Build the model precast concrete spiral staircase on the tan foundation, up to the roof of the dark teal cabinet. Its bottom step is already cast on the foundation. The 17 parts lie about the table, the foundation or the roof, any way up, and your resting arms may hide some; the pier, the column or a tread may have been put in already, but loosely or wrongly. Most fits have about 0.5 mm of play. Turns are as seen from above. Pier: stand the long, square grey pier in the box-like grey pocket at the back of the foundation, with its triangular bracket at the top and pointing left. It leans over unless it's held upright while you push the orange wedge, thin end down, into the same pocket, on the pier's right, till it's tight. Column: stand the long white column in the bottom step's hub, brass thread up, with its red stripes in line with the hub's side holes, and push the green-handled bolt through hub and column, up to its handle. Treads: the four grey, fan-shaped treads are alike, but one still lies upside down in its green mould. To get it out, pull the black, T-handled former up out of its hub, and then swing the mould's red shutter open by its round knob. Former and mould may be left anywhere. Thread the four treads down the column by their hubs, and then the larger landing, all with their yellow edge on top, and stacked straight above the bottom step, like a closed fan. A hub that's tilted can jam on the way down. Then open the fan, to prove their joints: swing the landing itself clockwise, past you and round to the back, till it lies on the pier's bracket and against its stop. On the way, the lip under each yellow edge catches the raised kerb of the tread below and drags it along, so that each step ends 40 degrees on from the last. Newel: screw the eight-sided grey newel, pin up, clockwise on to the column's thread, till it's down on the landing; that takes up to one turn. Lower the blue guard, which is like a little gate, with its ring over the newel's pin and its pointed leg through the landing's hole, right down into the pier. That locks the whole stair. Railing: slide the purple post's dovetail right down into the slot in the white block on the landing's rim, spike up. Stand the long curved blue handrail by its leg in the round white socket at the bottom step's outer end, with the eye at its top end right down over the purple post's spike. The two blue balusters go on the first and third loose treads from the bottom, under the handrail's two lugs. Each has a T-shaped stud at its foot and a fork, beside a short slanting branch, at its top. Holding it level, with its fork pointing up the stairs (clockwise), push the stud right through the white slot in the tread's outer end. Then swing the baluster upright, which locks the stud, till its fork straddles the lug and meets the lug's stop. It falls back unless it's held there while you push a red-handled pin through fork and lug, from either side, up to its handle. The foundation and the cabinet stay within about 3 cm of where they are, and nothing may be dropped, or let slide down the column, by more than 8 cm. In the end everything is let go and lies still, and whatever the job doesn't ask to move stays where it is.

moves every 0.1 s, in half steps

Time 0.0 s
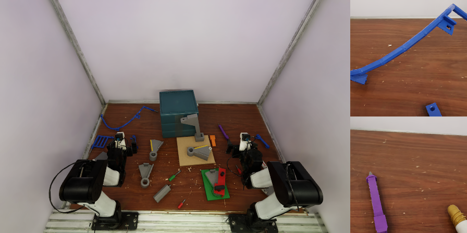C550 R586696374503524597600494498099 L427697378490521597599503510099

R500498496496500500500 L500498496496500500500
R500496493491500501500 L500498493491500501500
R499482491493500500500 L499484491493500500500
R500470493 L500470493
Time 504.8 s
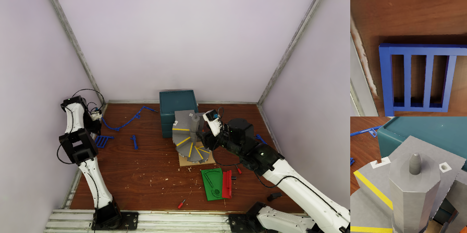C550 R526643355445543572579498562056 L381702386499600500599501486056

L496546517510502496500
L498542515510502496500
L496536517512500497500
L494528518513500499500
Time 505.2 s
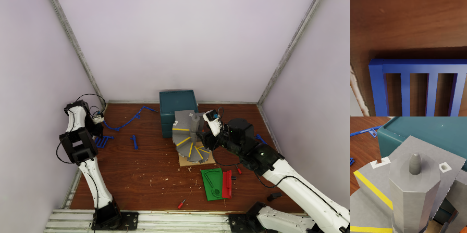C550 R526643355445543572579498562056 L382711386501600499599499485056

L497530511509500499500
L497514511510500501500
L497508511510500501500
L500508507509500499500
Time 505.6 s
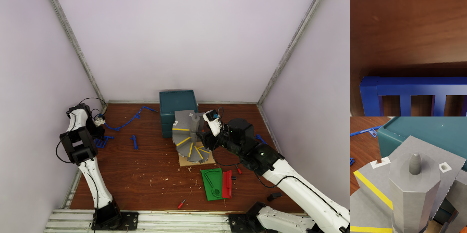C550 R526643355445543572579498562056 L382716386502600499599498485056

L501506506506500499500
L501502506507498500500
L501502506506498499500
L503508501
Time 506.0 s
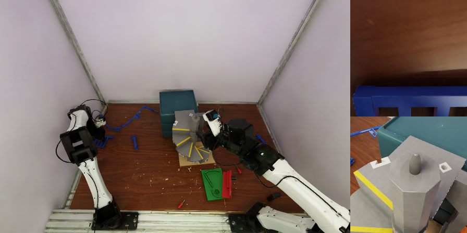C550 R526643355445543572579498562056 L382718386502600499599498485056

L504506500
L504506500
L502496503
L502496503
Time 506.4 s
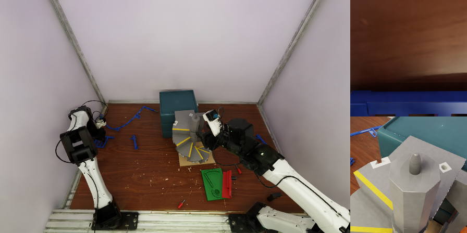C550 R526643355445543572579498562056 L382720385502600499599498485056

L504496502
L504496502
L502496503
L502496503
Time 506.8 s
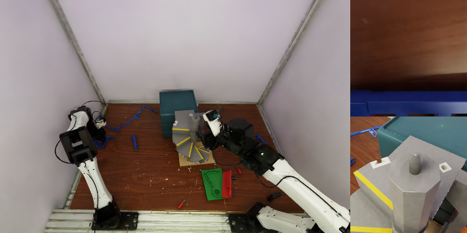C550 R526643355445543572579498562056 L382720385502600501599498485056

L504496502
L504496502
L504496502
L502496503
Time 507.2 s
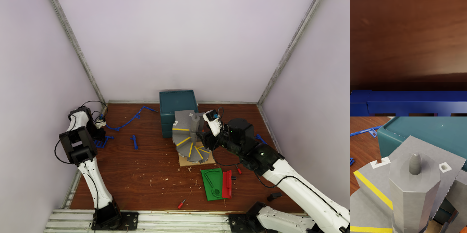C550 R526643355445543572579498562056 L382720385502600501599498486056

L502496503
L501496502
hold
hold
hold
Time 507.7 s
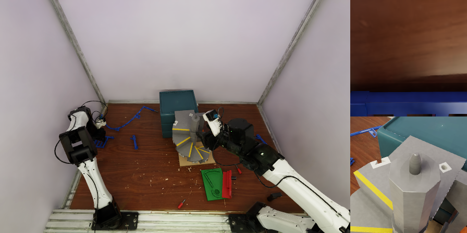C550 R526643355445543572579498562056 L383720386503600502599498486056

L500498500498502501460
L500498500498500501460
L497498499498500501460
L497498499498500501460
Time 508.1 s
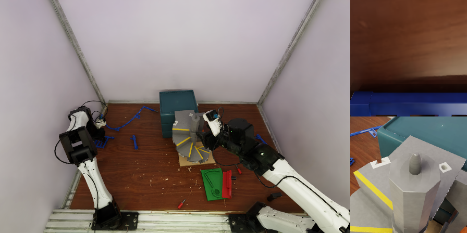C550 R526643355445543572579498562056 L383719386503600502599497486050

L497498499498500501460
hold
hold
L498504497
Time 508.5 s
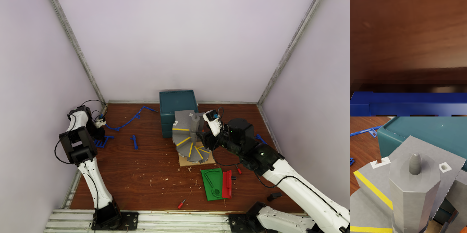C550 R526643355445543572579498562056 L383719386503600502599497486050

L498504497
L499504498
L499504498
L497504499
L497504499
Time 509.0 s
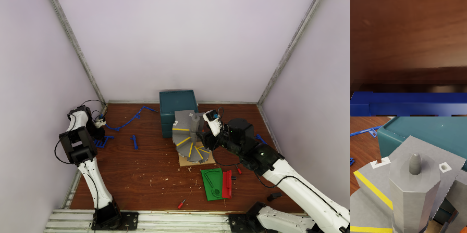C550 R526643355445543572579498562056 L382718386503600502599498486050

L499506498
L499506498
L501506497
L502506499
L502506499
L502506499
L501506497
L500504500
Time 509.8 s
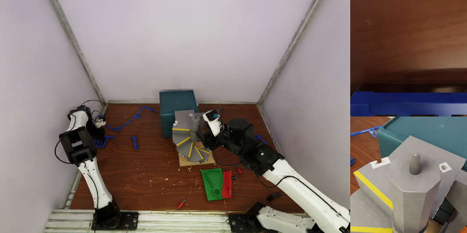C550 R526643355445543572579498562056 L382719386502600502599498486050

hold
hold
hold
hold
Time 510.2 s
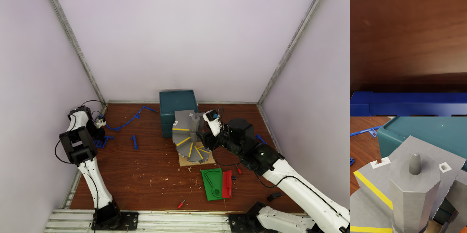C550 R526643355445543572579498562056 L382719386503600501599498486050

hold
R512490497510508501500 L505476497499500498490
R525482492520514502500 L510452494
R531476490529522506500 L519436505505502497490
R533476492535528507500 L528428511512502497490
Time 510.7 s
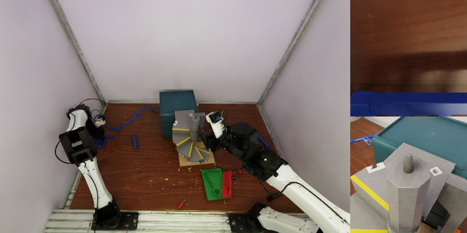C550 R528641353448536577582494558056 L383716385503600500599497486050

R520482509533526508500 L545422517521502496490
R510488524529526506500 L560408524528504497490
R505496527520520502500 L571394527535504495490
R501500521512514500500 L572392533538504493490
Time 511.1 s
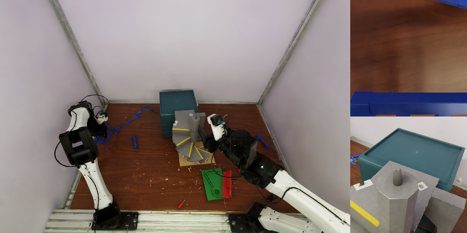C550 R529639355454524585586490549056 L390707387505600508599496484050

R501508516506510499500 L572398533539504490490
R502514511503508498500 L553424526531502493490
R503516505502506496500 L555426525530504491490
R504516502 L560422524531506490490
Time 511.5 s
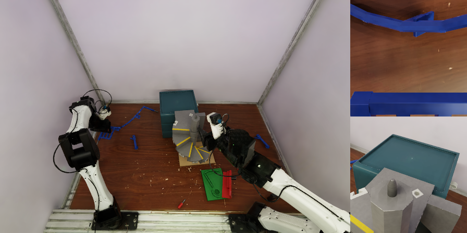C550 R528638356456522587588490547056 L399699390509598518598494482050

R503518501 L570410525536508490490
R503518501 L561414523533506492490
R504518500 L563408527534508491490
R504516500 L563410527536508490490
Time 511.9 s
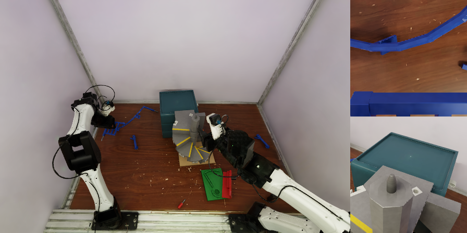C550 R529640357457523587588489546056 L407690392513595528597492479050

R503508501 L571406527537510487490
L561414523533508489490
L562410525535510488490
L564408524537510487490
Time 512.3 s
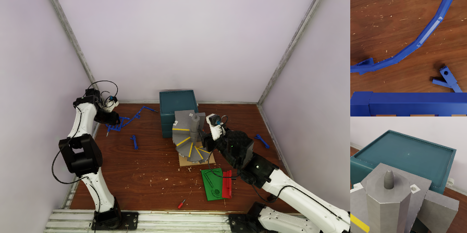C550 R529640357458523588588488545056 L416682395519591537596490474050

L572400526538512486490
L563408522535512488490
L565404521536512485490
L566400523537514484490
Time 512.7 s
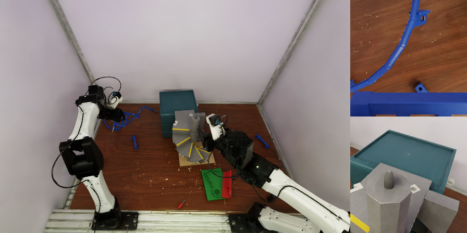C550 R529640357458523588588488545056 L424675397526586543594487469050

L574390525541514482490
L566394523540514485490
L567386522544516484490
L569380521546516483490
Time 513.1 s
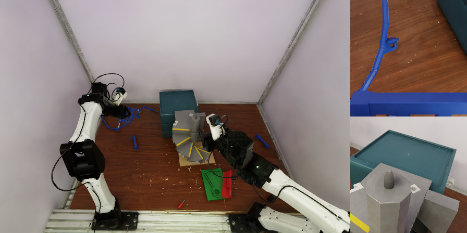C550 R529640357458523588588488545056 L433668399534580550591484463050

L578374520547518481490
L569388516542518484490
L571388513541520482490
L573384512542520481490
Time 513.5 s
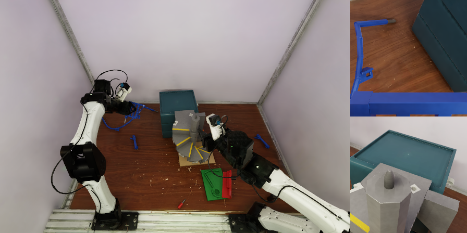C550 R529640357458523588588488545056 L443661401543572554587481455050

L582372511546522479490
L568380508543518483490
L570376504545520482490
L573376500546522479490
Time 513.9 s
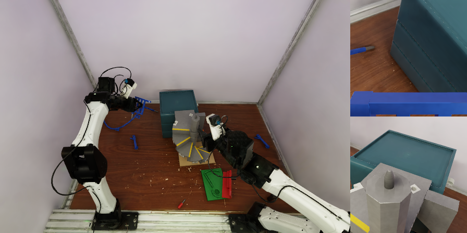C550 R529640357458523588588488545056 L452653403553563557582479447050

L582372496547526478490
L593372490548530475490
L594374485548532475490
L589378481545530474490
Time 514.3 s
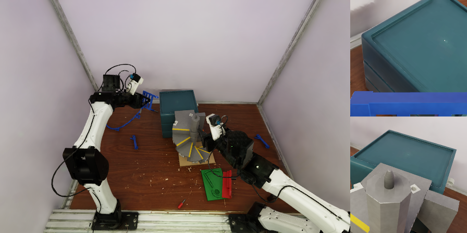C550 R529640357458523588588488545056 L465643403565550557574478436050

L589386476545532474490
L590392471543532474490
L584398469541532475490
L586400464544534476490
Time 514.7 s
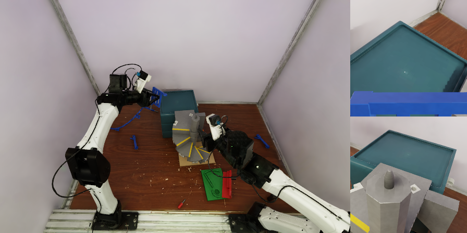C550 R529640357458523588588488545056 L478637401576537553562478425050

L587400458545536474490
L582404457542534477490
L583404451544534476490
L584408446544536476490
